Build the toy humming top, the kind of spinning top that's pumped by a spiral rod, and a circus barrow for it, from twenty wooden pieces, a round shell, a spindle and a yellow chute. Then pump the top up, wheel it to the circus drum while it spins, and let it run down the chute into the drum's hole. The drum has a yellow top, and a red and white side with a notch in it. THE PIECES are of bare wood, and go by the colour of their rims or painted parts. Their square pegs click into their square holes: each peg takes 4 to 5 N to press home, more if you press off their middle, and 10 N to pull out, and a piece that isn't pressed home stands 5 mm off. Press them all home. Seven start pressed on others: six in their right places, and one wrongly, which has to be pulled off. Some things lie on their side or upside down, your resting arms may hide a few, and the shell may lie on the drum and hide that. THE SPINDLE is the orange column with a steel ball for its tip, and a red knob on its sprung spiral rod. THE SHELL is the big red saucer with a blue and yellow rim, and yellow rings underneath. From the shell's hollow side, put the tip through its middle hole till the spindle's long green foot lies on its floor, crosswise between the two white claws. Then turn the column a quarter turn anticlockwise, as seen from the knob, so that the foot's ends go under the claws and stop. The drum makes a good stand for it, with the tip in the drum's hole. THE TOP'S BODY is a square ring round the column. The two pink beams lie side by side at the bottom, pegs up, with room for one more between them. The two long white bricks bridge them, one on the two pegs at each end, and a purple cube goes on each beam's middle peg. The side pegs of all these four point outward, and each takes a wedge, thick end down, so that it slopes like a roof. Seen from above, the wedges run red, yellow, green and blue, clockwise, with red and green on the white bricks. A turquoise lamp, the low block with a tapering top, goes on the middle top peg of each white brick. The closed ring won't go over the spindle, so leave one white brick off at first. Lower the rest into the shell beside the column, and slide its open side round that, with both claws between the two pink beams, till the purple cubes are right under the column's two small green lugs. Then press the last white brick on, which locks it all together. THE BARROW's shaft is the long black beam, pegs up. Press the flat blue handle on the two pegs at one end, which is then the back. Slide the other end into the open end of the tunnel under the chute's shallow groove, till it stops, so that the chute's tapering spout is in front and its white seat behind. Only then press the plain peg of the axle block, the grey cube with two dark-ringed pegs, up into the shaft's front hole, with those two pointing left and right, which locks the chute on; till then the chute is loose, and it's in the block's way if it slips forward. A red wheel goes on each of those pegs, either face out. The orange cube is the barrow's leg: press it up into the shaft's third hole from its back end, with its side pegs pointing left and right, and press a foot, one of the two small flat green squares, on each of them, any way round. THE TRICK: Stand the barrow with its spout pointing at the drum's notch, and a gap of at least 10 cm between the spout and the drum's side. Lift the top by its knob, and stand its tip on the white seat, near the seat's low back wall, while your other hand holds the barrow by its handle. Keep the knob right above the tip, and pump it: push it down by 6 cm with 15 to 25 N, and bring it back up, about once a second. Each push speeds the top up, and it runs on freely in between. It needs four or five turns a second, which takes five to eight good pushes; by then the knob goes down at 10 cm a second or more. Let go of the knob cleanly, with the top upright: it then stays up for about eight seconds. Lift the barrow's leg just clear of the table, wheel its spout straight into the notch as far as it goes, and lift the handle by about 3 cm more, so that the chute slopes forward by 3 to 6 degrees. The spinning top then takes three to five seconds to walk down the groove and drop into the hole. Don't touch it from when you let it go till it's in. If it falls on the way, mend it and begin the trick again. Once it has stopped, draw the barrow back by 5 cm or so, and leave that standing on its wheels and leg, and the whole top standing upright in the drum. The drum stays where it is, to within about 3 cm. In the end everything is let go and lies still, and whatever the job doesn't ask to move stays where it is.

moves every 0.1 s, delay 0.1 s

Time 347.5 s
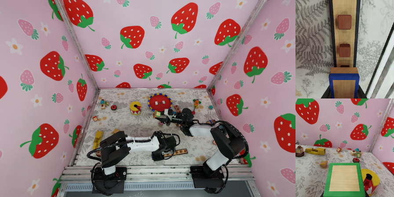C551 R514672353402498520519476595031 L516720303502600500515500401031

L501502499
L500503500
L501503500
L501503500
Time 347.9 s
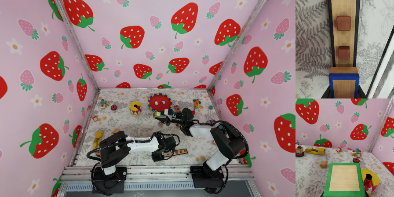C551 R514672353402498520519476595031 L516721303504600501515500401031

L501502500
hold
hold
hold
L493513498498499502490
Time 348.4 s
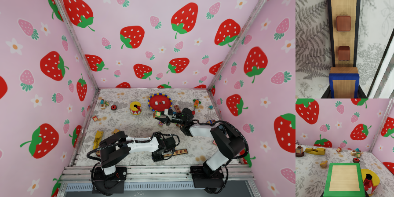C551 R514672353402498520519476595031 L517721303504600501515500401031

L485524495497499506490
L477530492496500509490
L470537489494500514490
L470537489494500514490
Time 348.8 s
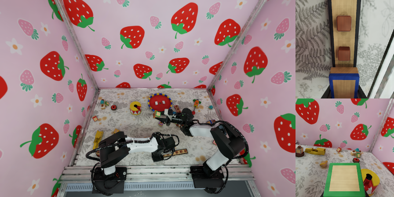C551 R514672353402498520519476595031 L517721303506600501515500401031

L470536490494500514490
L471534490495500513490
L472533490495500513490
L481526493496500509490
L489519496497500506490
L495511498498500503490
L501504500499500500490
L501504500
L501505500
L501505500
L501505500
L501505500
L501505500
L501505500
L501505500
L501504500
L501504500
L501504500
L501504500
L501504500
L491515497497500504490
L482526494495500508490
L472534491494500513490
L463541487493500517490
L463540488494500518490
L466536489495500518490
L466535489493500519490
L467535488491500520490
L466535488493500518490
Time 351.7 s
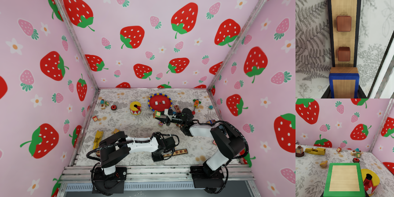C551 R514672353402498520519476595031 L517723303504600500515500401031

L500500500500500500490
L500500500
L503497500
L502497500
L502498500
L501499500
L500500500
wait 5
R511501506502501497490 L501486500
R522503511505501495490 L502472500
R534503515507502493490 L500458503500499498490
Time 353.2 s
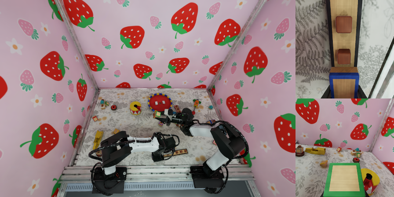C551 R516673355402500520520475595031 L517722303503600500515500401031

R539502515509501492490 L499444505500497495490
R536502510509500491490 L496440506500496493490
R536501506509498492490 L489444509499493491490
R538499504509497492490 L484453511497491489490
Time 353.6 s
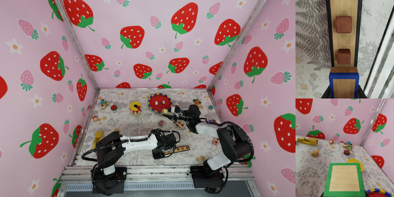C551 R528673360403504525523467592031 L517712305508600501518500402031

R538498503509497493490 L482460511496490488490
R539495499510497494490 L480465510497490487490
R539494495510496495490 L478469507497491487490
R537493493509496496490 L480471505497491486490
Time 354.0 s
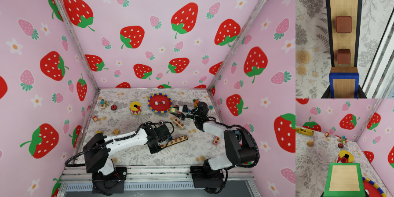C551 R543672363405508529522456587031 L512701310521598501530495405031

R533488491510497498490 L480468508498490483490
R529484488511497499490 L479465509499489479490
R505485490508496500490 L478463510501488476490
R483489493504496500490 L478462509504488474490
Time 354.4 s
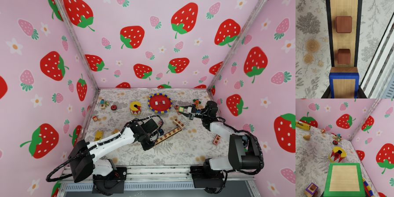C551 R553668362405507531523447581031 L504696314534594503540488409031

R471495497500496500490 L481463507506489474490
R471496502 L482465506507490474490
R485496506 L483466506509490474490
R493497508 L483467505510490474490
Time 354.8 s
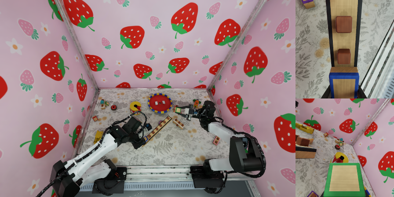C551 R545665360404506526519444581031 L493688317554583516553482417031

R499499508 L484468504512491474490
R499499506 L486467503514492474490
R499499505 L489467503516493475490
R499499505 L491465503517494475490
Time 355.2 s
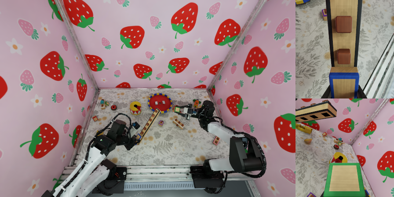C551 R545665361404506528520444581031 L485683318566567533561478424031

R499500504 L494461505518496474490
R499502503 L496457506518497474490
R499503501 L503448507515501472490
R499502500 L509438508513506471490
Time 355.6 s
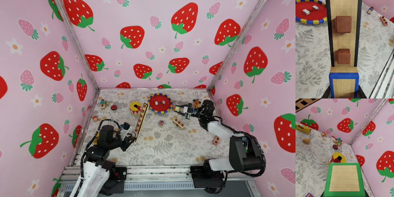C551 R545665362404506528520445581031 L480677320574547548564474427031

L511445505511508478490
L516446507505512480490
L520444510501515482490
L517446511501513485490
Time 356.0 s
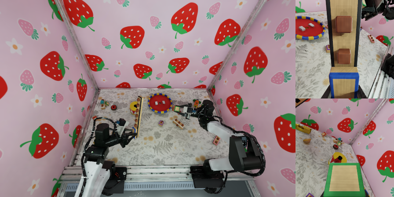C551 R545665362404506528520445581031 L483670323583534545555463425031

L519445517500513485490
L521446518498515485490
L518452514500513488490
L521458518498514489490
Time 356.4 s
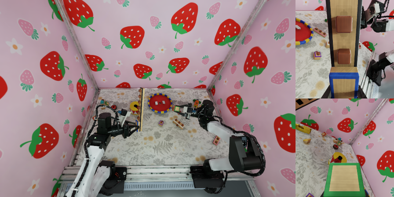C551 R545665362404506528520445581031 L488662333591528532542446427031

L524462518496515489490
L522461513499514490490
L523465518498514489490
L524471519495514489490
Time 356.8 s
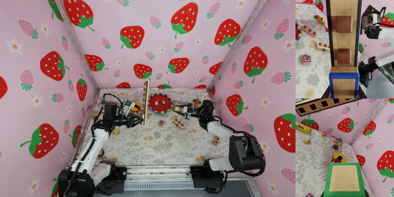C551 R545665362404506528520445581031 L494660340595525520532434432031

L522470516498513490490
L524475519497514490490
L525479519496514490490
L525480518496514490490
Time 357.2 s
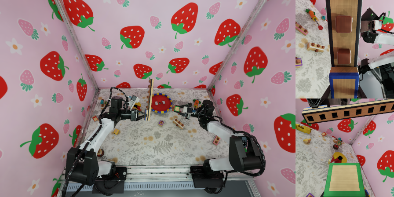C551 R545665362404506528520445581031 L501661349598521507521424438031

L526488515497513491490
L526493511498512492490
L525492509500511492490
L531489503503508493490
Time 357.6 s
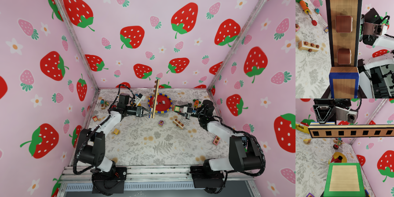C551 R545665362404506528520445581031 L509668355598518496513416447031

L535483498506506493490
L530478495509504493490
L527482497507502495490
L522487501505500496490
